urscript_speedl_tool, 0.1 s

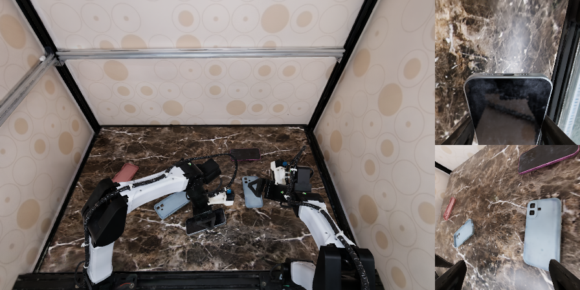R 166 769 434, -57 62 54, 79 60 15, 94. L -24 799 326, 30 92 -27, 15 -33 -93, 71. Camera 900, 1 77 64, 100 -1 0

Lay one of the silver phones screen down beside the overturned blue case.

speedl(in_tool([-0.013, -0.068, -0.006, 0.51, -0.10, 0.17]), a=5) # right
rq_move(0) # right
speedl(in_tool([0.025, -0.032, -0.053, -0.35, 0.43, -0.47]), a=5) # left
rq_move(114) # left
